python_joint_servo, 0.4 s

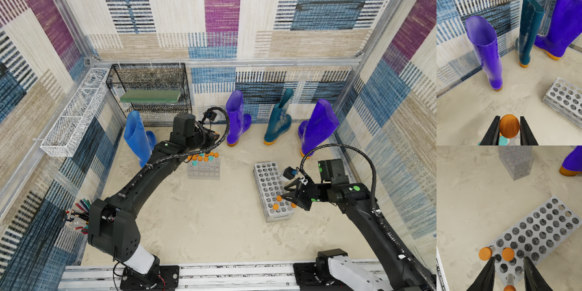R joints 7 57 49 -50 -34 -44, 229 -183 180, 36 60 -71, 87 -50 1, 32. L joints -24 91 81 -18 17 11, 426 69 277, 65 -60 -47, -69 -73 -2, 20. Camera -114 60 889, 62 0 -78, -2 -100 -1
right.servo_j([0.118, 0.992, 0.858, -0.871, -0.593, -0.763])
right.gripper.move(0.032)
left.servo_j([-0.415, 1.582, 1.407, -0.318, 0.295, 0.188])
left.gripper.move(0.020)

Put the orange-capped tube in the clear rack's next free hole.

right.servo_j([0.111, 0.991, 0.851, -0.880, -0.608, -0.771])
right.gripper.move(0.033)
left.servo_j([-0.413, 1.594, 1.384, -0.332, 0.325, 0.183])
left.gripper.move(0.014)
